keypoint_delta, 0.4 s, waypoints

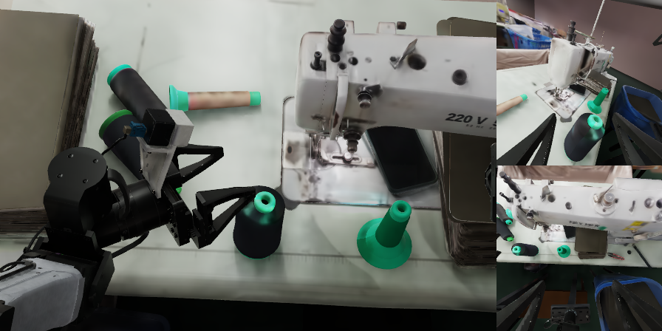R 272 531 273, 1 86 50, 100 -1 0, 95. L -21 688 360, 89 13 45, 46 -34 -82, 81. Camera 849, 0 88 48, 100 0 0

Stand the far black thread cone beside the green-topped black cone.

R500500500 L507479495464541603403577516
